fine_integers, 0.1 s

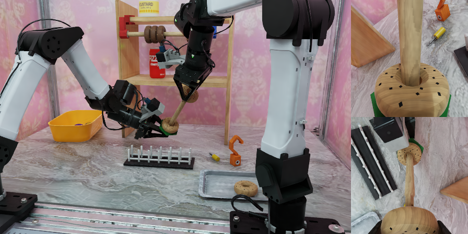R 314 -94 218, 44 20 -88, 86 -36 35, 55. L 412 -5 65, 18 -90 -40, -86 6 -51, 20. Camera -508 -185 358, 96 15 -25, 16 -99 0
31379,-9411,21757,24070,17151,7447,5536,41199,-479,6513,12841,-19426,14097,1973

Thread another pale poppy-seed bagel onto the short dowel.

32191,-8779,20554,24057,17152,7418,4304,41183,-484,6521,12832,-19420,14095,773
